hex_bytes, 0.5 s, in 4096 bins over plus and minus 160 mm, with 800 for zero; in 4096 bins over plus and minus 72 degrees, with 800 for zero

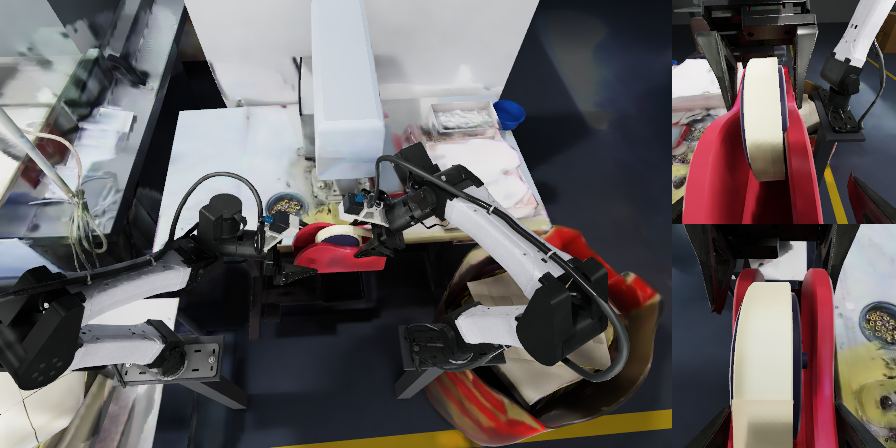R 43 680 377, -73 68 -8, -9 2 100, 65. L -51 687 357, 97 24 3, 3 1 -100, 90. Camera 878, 0 85 52, 100 0 0

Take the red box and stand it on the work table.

8017E97FE8088007FFBED7ED8008B08037F47FE039
